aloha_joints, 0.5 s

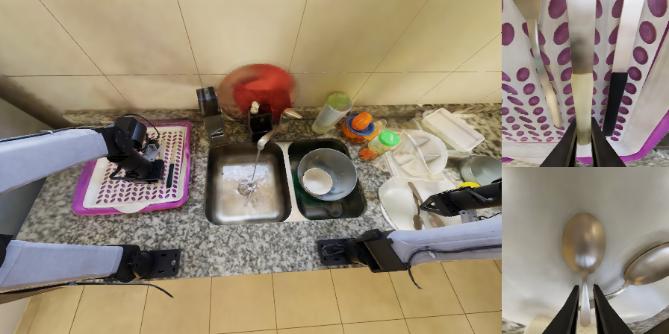R joints -70 111 71 -49 0 97, 120 -628 18, 1 1 -100, -22 97 0, 22. L joints 0 94 51 -47 1 -2, 257 313 27, -1 0 -100, 3 -100 0, 17. Camera 49 12 562, 42 -5 -91, -5 -100 3
[-0.002, 1.634, 0.897, -0.827, 0.010, -0.037, 0.19, -1.230, 1.940, 1.237, -0.858, 0.003, 1.686, 0.23]

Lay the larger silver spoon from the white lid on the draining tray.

[0.000, 1.631, 0.897, -0.840, 0.027, -0.034, 0.32, -1.230, 1.970, 1.228, -0.843, 0.028, 1.674, 0.00]
